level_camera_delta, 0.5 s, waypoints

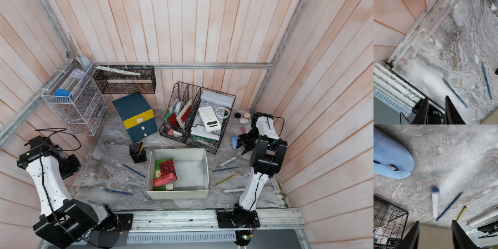R 313 800 459, -30 94 -15, 46 0 -89, 42. L -512 683 286, -16 97 20, 76 -1 65, 22. Camera 886, 0 77 63, 100 0 0

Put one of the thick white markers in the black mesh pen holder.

R478573489501498500499 L499500501500500500500
